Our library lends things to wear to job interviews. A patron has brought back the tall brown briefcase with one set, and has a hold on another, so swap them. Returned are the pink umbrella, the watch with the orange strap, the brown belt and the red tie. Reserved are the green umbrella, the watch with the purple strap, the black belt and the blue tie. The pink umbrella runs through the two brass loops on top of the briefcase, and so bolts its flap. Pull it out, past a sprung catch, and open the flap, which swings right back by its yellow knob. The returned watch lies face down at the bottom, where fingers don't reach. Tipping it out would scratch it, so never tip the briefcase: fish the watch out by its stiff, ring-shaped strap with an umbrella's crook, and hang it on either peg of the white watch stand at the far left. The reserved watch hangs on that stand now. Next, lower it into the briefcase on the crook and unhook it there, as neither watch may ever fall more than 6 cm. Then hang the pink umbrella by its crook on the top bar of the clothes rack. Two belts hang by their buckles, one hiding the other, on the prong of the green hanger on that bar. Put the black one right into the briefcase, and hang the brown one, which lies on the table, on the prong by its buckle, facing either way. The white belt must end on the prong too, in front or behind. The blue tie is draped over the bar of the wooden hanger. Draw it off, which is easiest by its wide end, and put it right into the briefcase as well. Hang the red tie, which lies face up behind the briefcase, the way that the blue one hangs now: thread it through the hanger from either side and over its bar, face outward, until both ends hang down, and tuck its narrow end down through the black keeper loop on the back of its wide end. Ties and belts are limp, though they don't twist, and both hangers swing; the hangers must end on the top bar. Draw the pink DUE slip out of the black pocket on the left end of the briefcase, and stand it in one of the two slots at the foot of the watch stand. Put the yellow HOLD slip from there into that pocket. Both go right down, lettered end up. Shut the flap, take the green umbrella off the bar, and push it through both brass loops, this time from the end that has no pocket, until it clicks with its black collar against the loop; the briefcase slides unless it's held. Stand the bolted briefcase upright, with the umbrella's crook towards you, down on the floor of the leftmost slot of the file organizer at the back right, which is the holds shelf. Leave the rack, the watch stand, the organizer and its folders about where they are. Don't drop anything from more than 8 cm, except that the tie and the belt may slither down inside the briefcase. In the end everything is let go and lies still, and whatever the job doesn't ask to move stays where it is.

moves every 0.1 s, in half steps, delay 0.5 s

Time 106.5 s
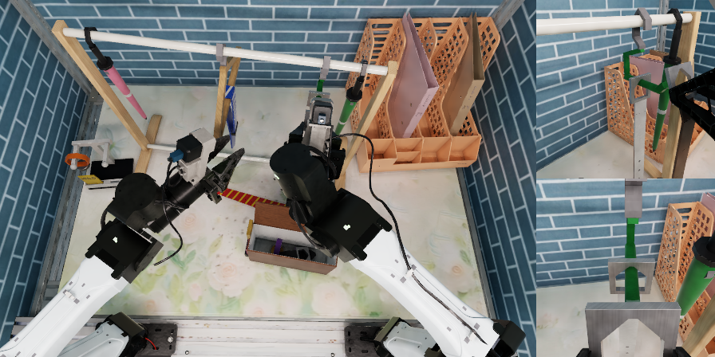C567 R523632334514530594599499486041 L485632322570501572572501430036

R500504500
R500504500
R500504500
R500504500
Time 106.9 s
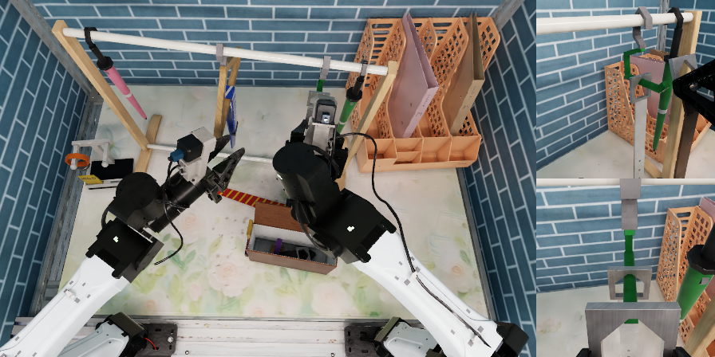C567 R523631334513529595599501486041 L485632322569501572572501431036

R500504500
R500504500
hold
hold
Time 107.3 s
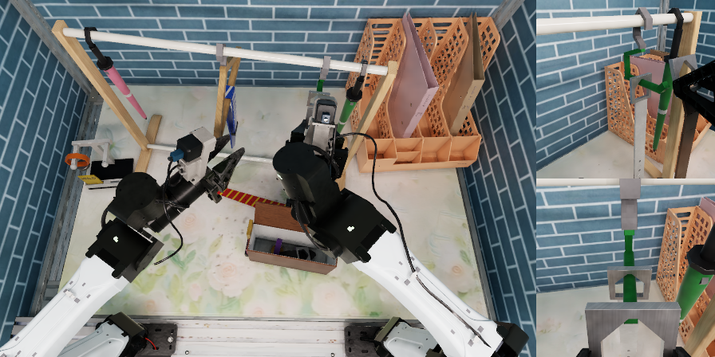C567 R523631334513529595599501486041 L485632322569501572572501431036

hold
hold
hold
R497516508498498498490
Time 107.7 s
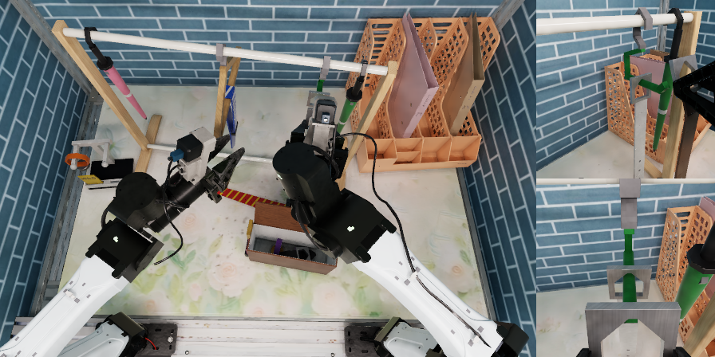C567 R523631334514530595599500486041 L485632322569501572572501431036

R494530517496496498490
R495536523496496498490
R493540527496496496490
R491542529496496496490
R491540531498496496490
R492540533
R492536533
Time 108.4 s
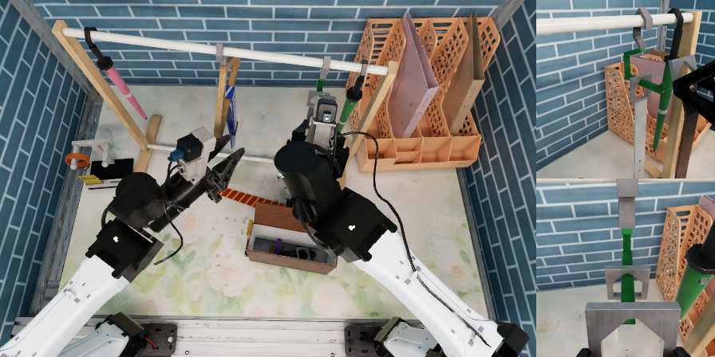C567 R524631335513530594599501486041 L485632322569501572572501431036

R491538531
R491540529
R493542527
R493544527
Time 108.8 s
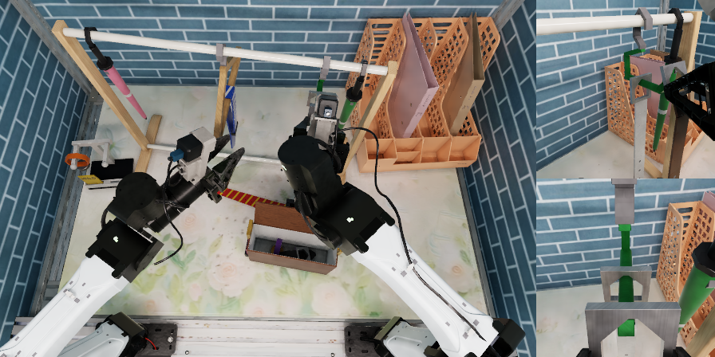C567 R525634338513531594599500486041 L485632322569501572572501431036

R495528529
R497512528500500500490
R497506523
R494500515
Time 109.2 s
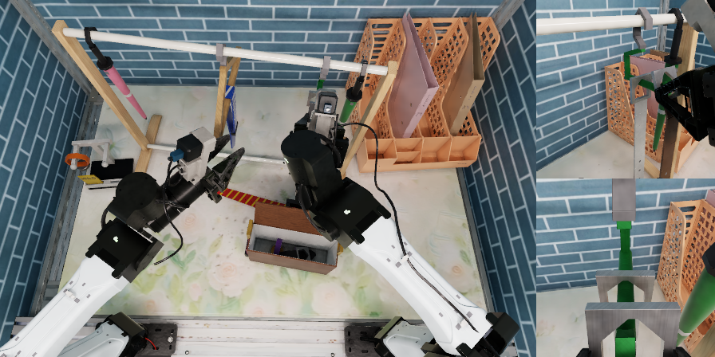C567 R525637342513531594599500486041 L485632322569501572572501431036

R493500507
R493502507
R493502507
R493502507
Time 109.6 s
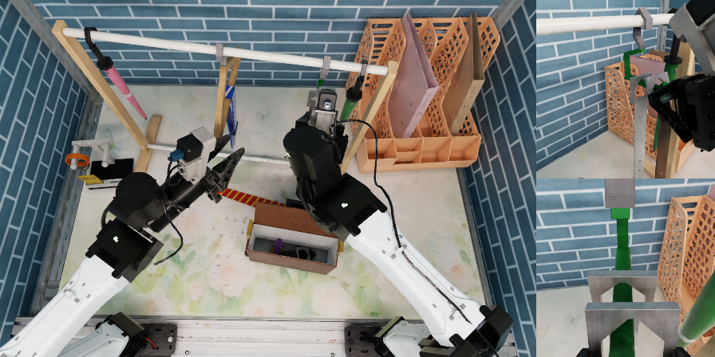C567 R526640345514532594599500485041 L485632322569501572572501431036

R493502507
R496502504
hold
hold
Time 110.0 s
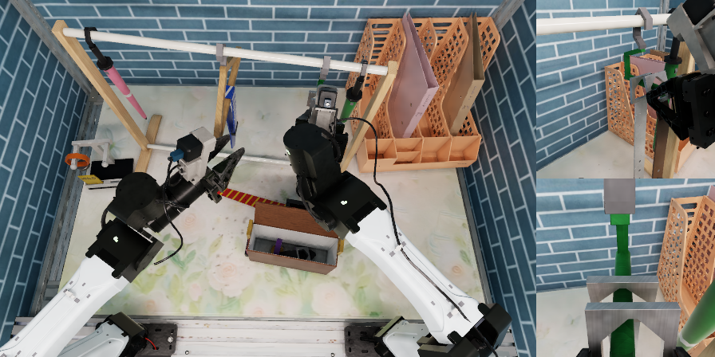C567 R526640346514532594599500485041 L485632322569501572572501431036

hold
hold
hold
R504476498520502500490
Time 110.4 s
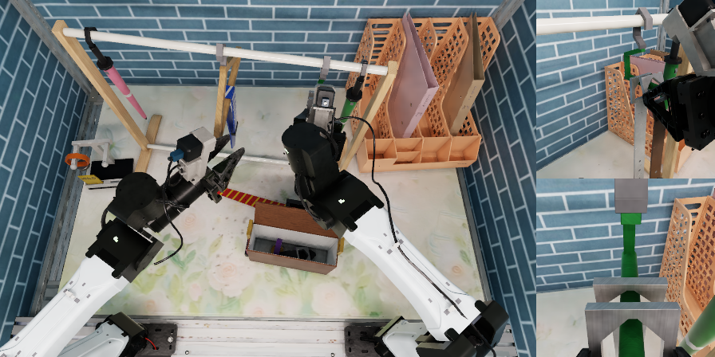C567 R525640347513531594599500486041 L485632322569501572572501431036

R508454497540504501490
R511456495552506500490
R513448492558506499490
R514458498556506500490
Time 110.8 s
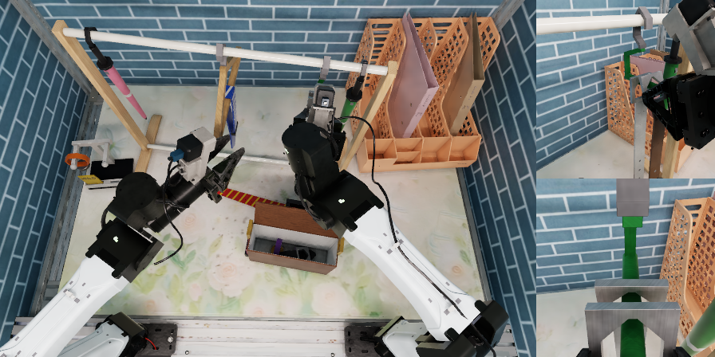C567 R525640347513531594599500486041 L485632322569501572572501431036

R515476504554506498490
R506500503542502495490
R495524507532496494490
R495532509517496494490 L487512491500490500500
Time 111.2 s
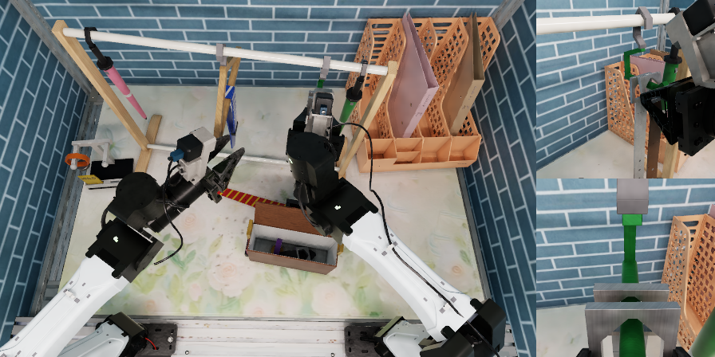C567 R526641348514518597599500486041 L485632322569501572572501431036

R499530508507496495490 L472524483500480500500
R500514504504498496490 L445560474498462500500
R498502502502500498490 L424592470494448501500
R498502500500500498522 L421612479494444499500
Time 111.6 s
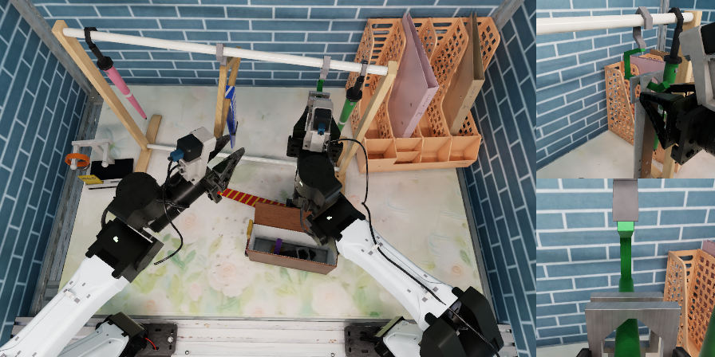C567 R526641348515496599599500485041 L485632322569501572572501431036

R498506500500498498522 L426614486494444497500
R498506500500498500520 L449618514495450494500
R496508500 L470620536497456494500
R496510500 L480614569499460494500
